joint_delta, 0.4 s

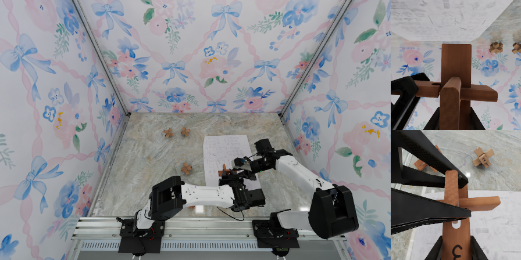R joints 13 77 49 -49 -49 -76, 215 -127 129, -2 77 -64, 100 6 3, 27. L joints -82 117 92 -55 -66 102, 209 -84 160, 91 5 -41, -5 100 0, 27. Camera -123 67 879, 63 0 -78, 0 -100 1

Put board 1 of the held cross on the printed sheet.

R500500501502505504490 L479520522425485452490
